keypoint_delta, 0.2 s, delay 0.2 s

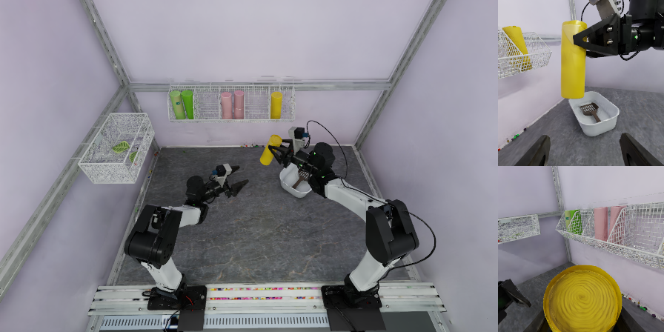R 98 575 574, -80 -7 59, 59 11 80, 43. L -28 667 499, 87 -10 48, 49 11 -86, 67. Camera 896, 0 78 63, 100 0 0

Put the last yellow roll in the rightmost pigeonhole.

R495456507582506599542495520 L449484464477520571437537542
